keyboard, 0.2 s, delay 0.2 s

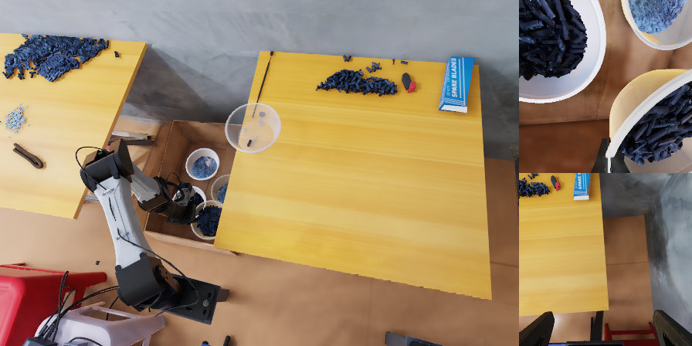R 406 410 111, 11 88 45, 97 1 -26, 92. L -380 1088 259, 24 97 -3, 97 -24 -6, 3. Camera 1221, -11 92 37, 99 12 0

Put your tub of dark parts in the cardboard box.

L> a1 f15 s1 x3
